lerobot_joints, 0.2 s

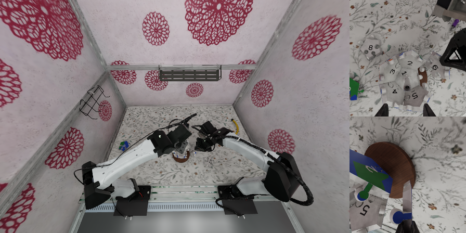R joints 31 86 60 -48 -22 41, 231 -87 111, 3 44 -90, -9 -89 -44, 8. L joints -57 83 80 -57 -12 -21, 221 25 230, 46 -29 -84, -54 -84 0, 37. Camera -56 59 799, 64 0 -77, 0 -100 0
{"right_j1.pos": 31.4, "right_j2.pos": 85.6, "right_j3.pos": 60.5, "right_j4.pos": -48.5, "right_j5.pos": -21.6, "right_j6.pos": 40.9, "right_grip.pos": 9, "left_j1.pos": -57.1, "left_j2.pos": 83.0, "left_j3.pos": 80.5, "left_j4.pos": -57.2, "left_j5.pos": -12.1, "left_j6.pos": -21.5, "left_grip.pos": 40}

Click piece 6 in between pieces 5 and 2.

{"right_j1.pos": 31.4, "right_j2.pos": 85.6, "right_j3.pos": 60.5, "right_j4.pos": -48.5, "right_j5.pos": -21.6, "right_j6.pos": 40.9, "right_grip.pos": 0, "left_j1.pos": -56.1, "left_j2.pos": 84.7, "left_j3.pos": 78.0, "left_j4.pos": -53.7, "left_j5.pos": -11.8, "left_j6.pos": -20.5, "left_grip.pos": 39}
